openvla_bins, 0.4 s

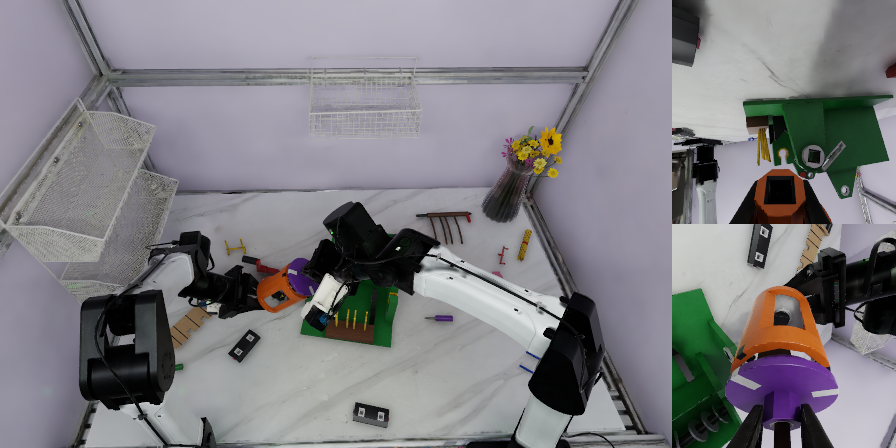R -47 98 763, -63 23 75, -72 -55 -43, 24. L -161 170 868, 75 33 57, -5 -84 54, 26. Camera 878, 0 -64 -77

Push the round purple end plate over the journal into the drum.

126 132 130 128 128 127 0 128 128 128 129 128 128 0
